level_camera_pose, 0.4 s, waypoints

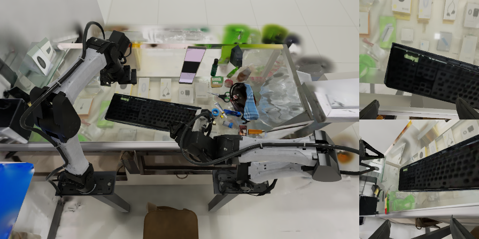R 10 706 356, -46 51 73, 69 72 -6, 69. L -227 709 566, -2 97 25, 100 0 9, 92. Camera 890, 2 87 49, 100 -2 0
R502676339454551573569572494069 L443677392498597525600500509092

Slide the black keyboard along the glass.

R480702332464516592523597493061 L462694405496598521599500517092
